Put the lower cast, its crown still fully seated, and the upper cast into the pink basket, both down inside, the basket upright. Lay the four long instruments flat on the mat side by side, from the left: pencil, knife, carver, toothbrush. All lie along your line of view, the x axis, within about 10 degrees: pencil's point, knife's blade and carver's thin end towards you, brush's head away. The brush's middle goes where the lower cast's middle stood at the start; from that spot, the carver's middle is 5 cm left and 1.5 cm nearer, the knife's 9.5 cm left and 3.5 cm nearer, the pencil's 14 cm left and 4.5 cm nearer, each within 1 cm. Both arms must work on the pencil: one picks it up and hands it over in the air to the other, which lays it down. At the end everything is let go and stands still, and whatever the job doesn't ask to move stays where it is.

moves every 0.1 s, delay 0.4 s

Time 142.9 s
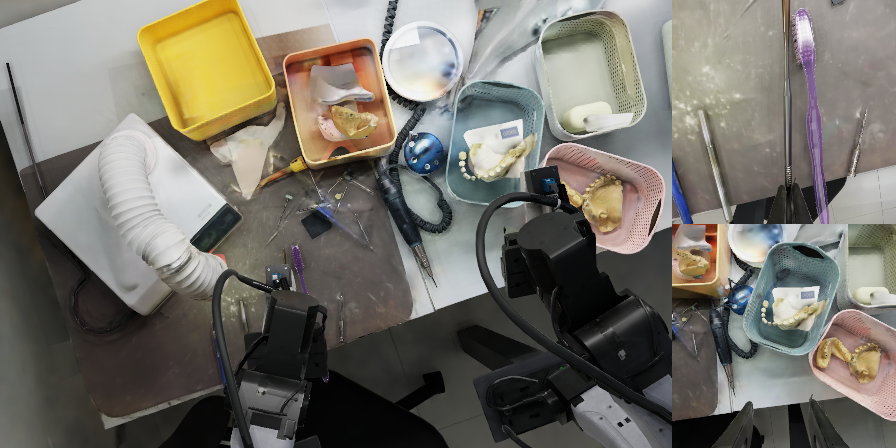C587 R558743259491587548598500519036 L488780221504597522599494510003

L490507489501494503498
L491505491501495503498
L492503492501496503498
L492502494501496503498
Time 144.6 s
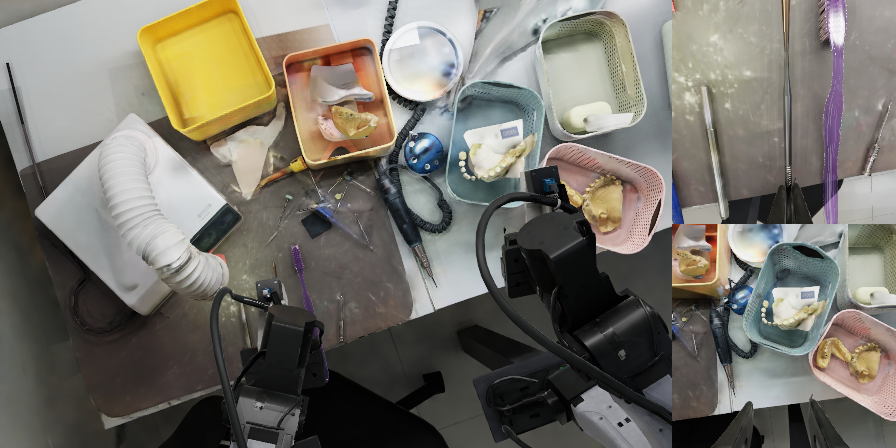C587 R558743259491587548598500519036 L487783217503597523598493517003

L493502495501497503498
L493502495500497503498
L493502495500497503498
L493502495501497503498
L493502495501497503498
L493502495500497503498
L493502494500498503498
L493502495501498503498
L493502495501498503498
L492507494497497504498
L491511493493496505498
L490513491492496506498
L489510491493496507498
L489506492495496507498
L490503494497496506498
L493503495497497505498
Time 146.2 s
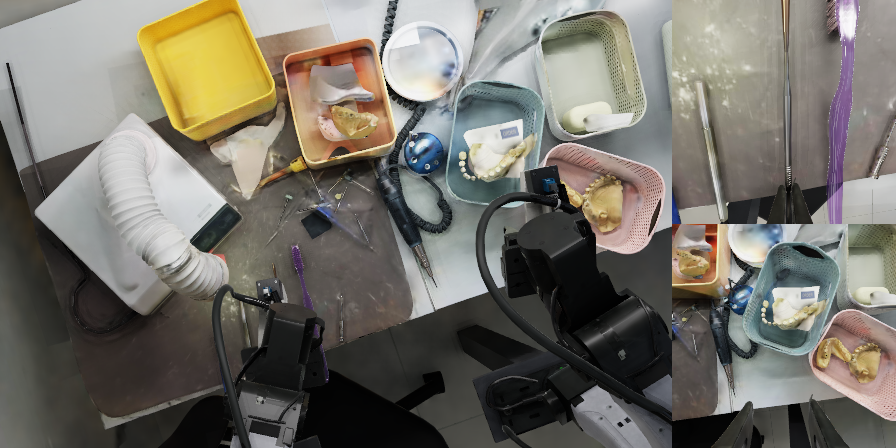C587 R558743259491587548598500519036 L487785216502598519598494518003

L494503494496498504498
L495505492495499503498
L496502495498499503498
L496500497
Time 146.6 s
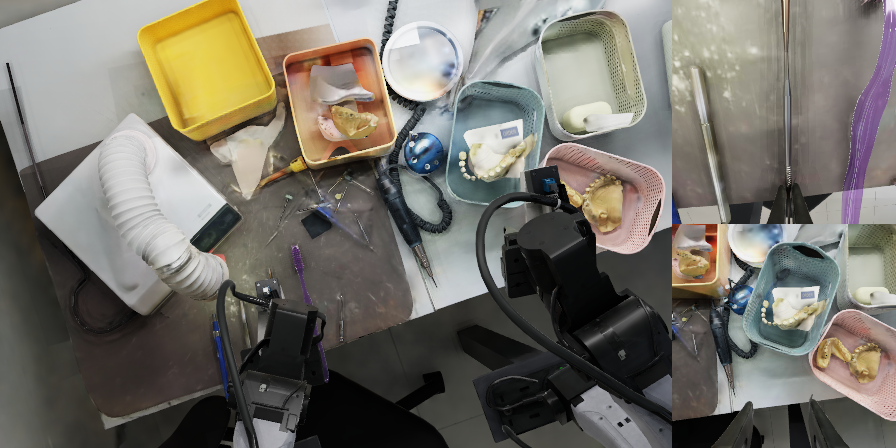C587 R558743259491587548598500519036 L486788214499599513598498520003

L496499497
L496499496
L496499496
L496499496
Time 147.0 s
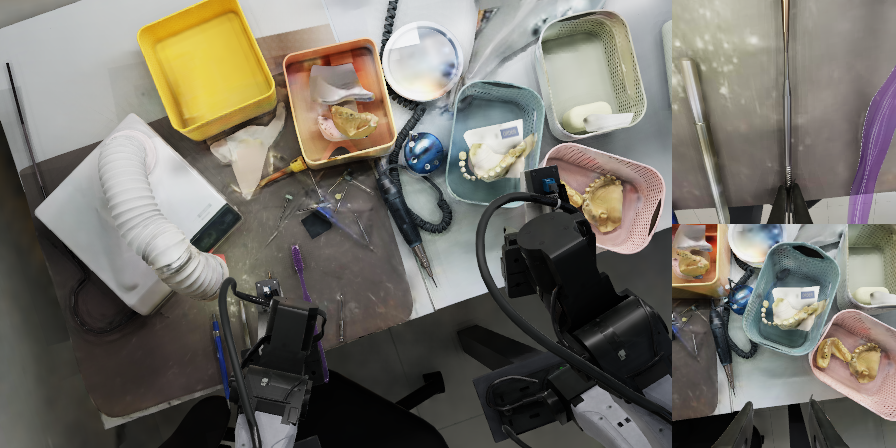C587 R558743259491587548598500519036 L486789213498600510598500520003

L496499496
L496499496
L496499496
L496499496
L496499498
L496499499
L497499499
L498499499
L498499499
L498499499
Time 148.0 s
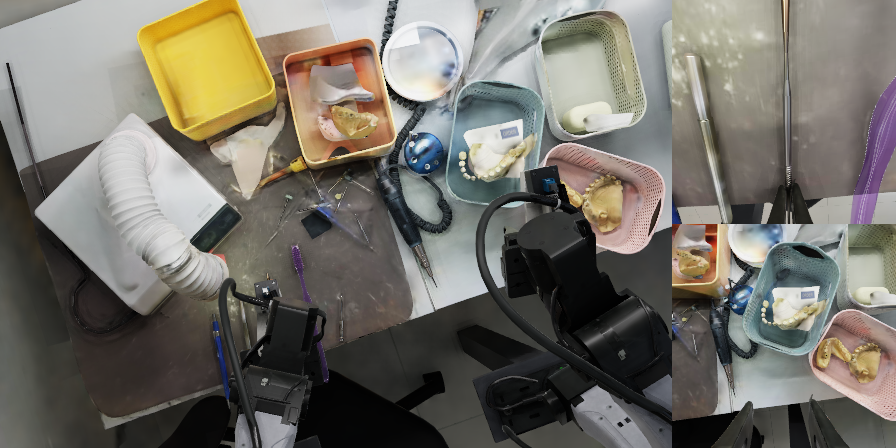C587 R558743259491587548598500519036 L485789213497600509598501521003

L498499499
L498499499
hold
hold
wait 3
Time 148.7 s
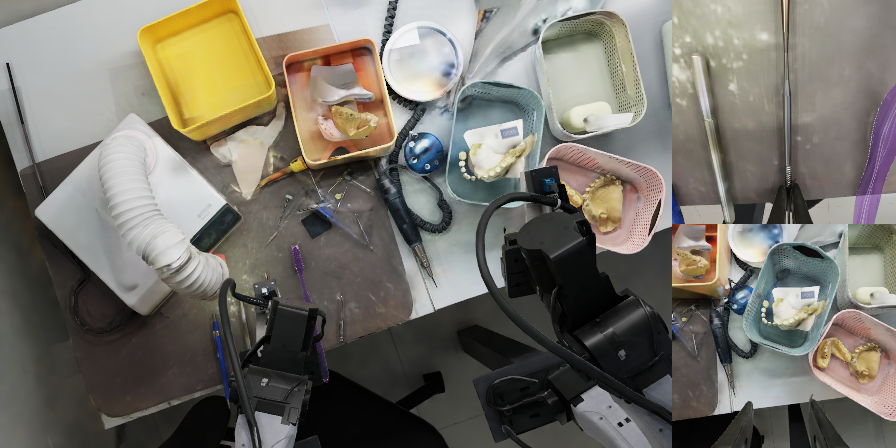C587 R558743259491587548598500519036 L485789213496599509598502521003

hold
L500501499499500500514
L500501499499500500509
L500501499499500500505
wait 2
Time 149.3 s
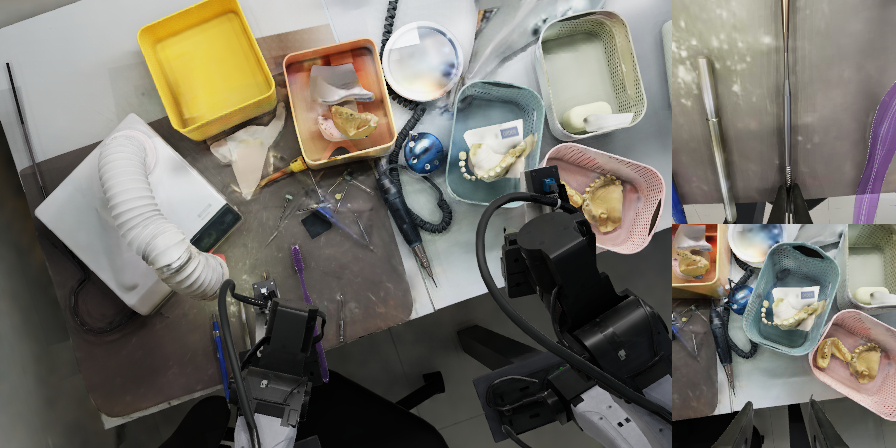C587 R558743259491587548598500519036 L485789213496599510598502522004

hold
hold
hold
hold
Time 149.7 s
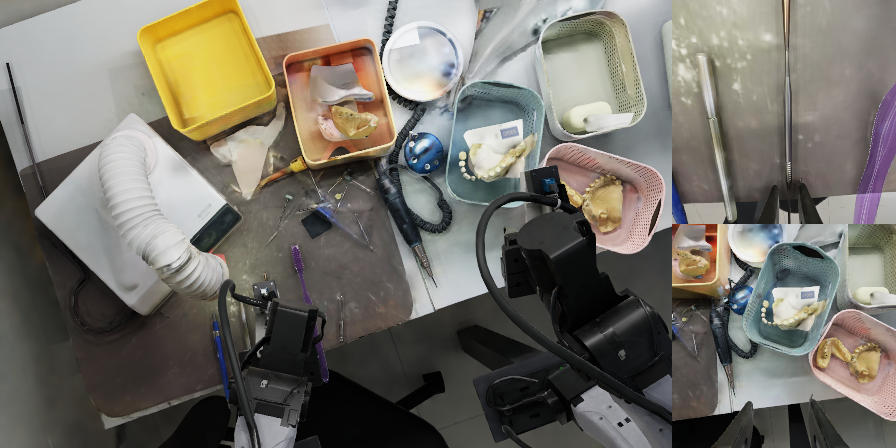C587 R558743259491587548598500519036 L485789213496599510598502522012

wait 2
L501489503501500499500
L502477505503500499500
L503469509505501499500
L504464514507501498500
L503458511507500499508
L503452508508500499508
L505441508512501499520
L506435507514501500516
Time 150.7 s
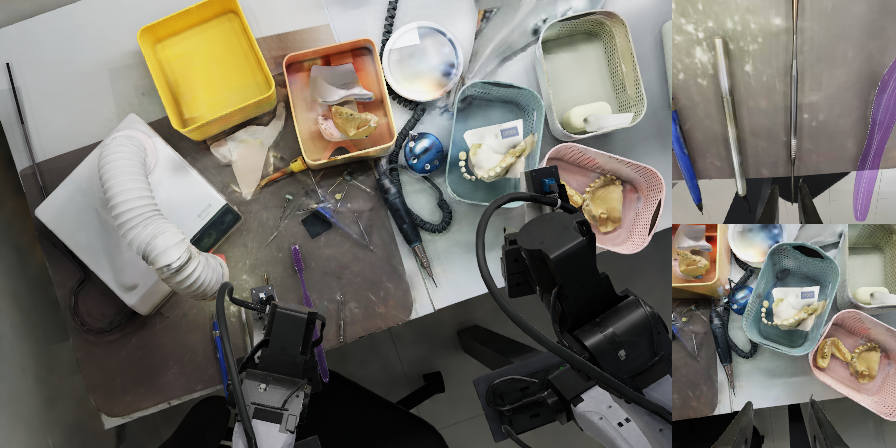C587 R558743259491587548598500519036 L484784211495600507598503521012

L506433506515501500523
L505433506516500500516
L503454507512500500507
L502474508509499499500
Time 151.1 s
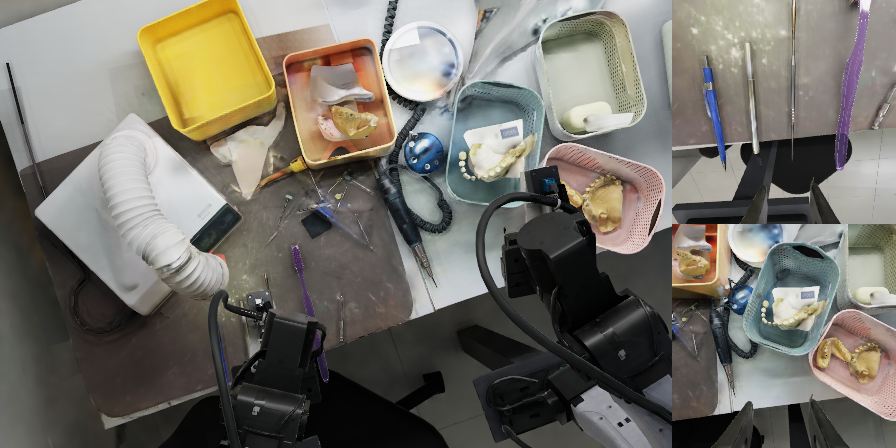C587 R558743259491587548598500519036 L484770210495599509598503521031

L501490505505499500500
L501492504503500500500
L501492504503500500500
L501492504503500500500
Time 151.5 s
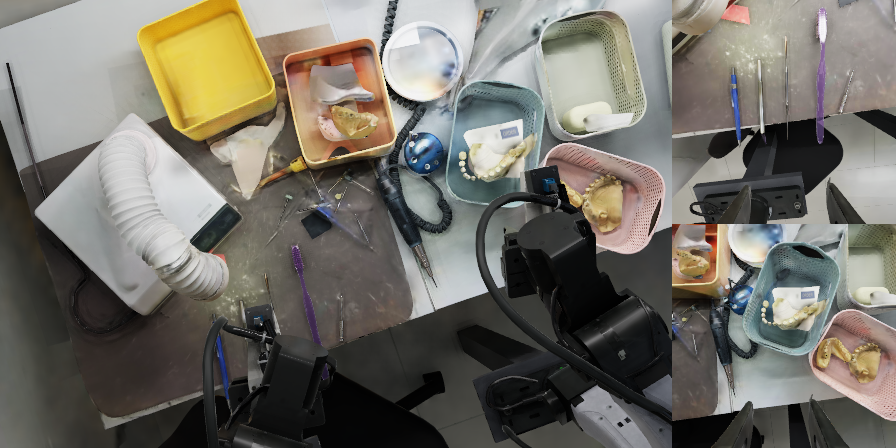C587 R558743259491587548598500519036 L486753210495598520598501520050

L501492504503500499500
L501492505504500499500
L502492505504501499500
L502492505503501499500
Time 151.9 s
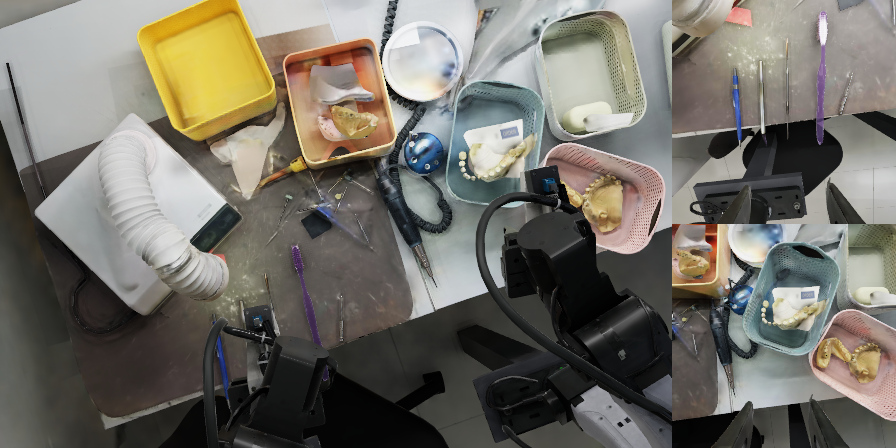C587 R558743259491587548598500519036 L486753210494598521598501521050

L501492505503501499500
L501492505504501499500
L502492505504501499500
L502492504503501499500
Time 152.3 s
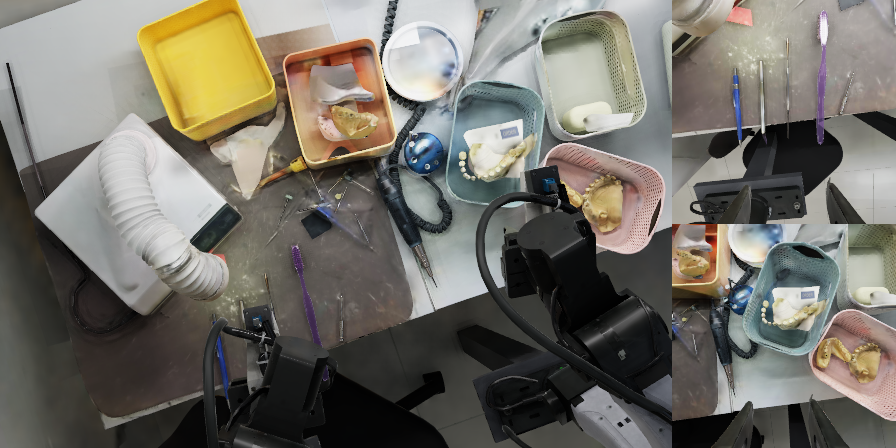C587 R558743259491587548598500519036 L486753210494598520598501521050

L502492504503501499500
L502492505504501499500
L502492505504501499500
L501492505503501499500
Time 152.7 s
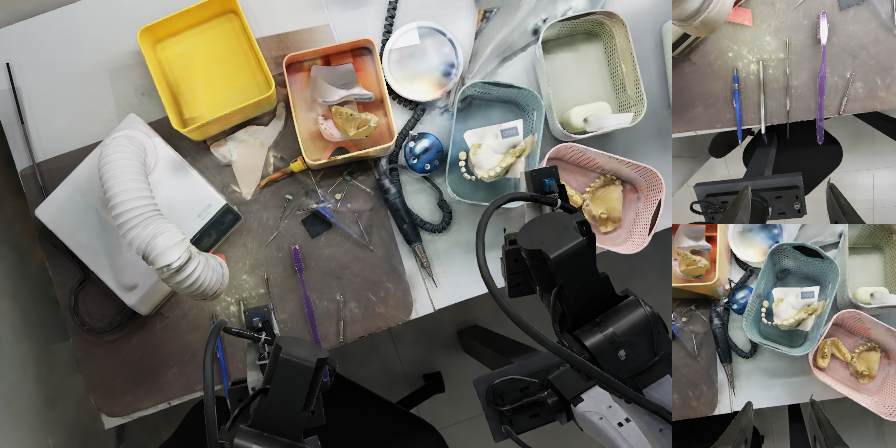C587 R558743259491587548598500519036 L486753210494598520598501521050

L501492505503501499500
L502492505504501499500
L502492505504501499500
L502492505503501499500
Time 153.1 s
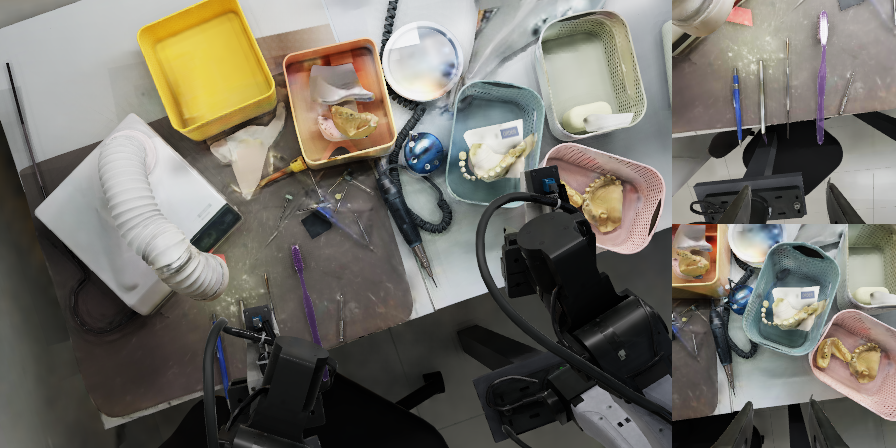C587 R558743259491587548598500519036 L486753210494598520598501521050

L502492505503501499500
L502492505504501499500
L502492505504501499500
L502492505503501499500
L502492505503501499500
L502492505504501499500
L501492505504501499500
L501492505503501499500
L502492505503501499500
L502492505504501499500
L502492505504501499500
L502492505503501499500
L502492505503501499500
done
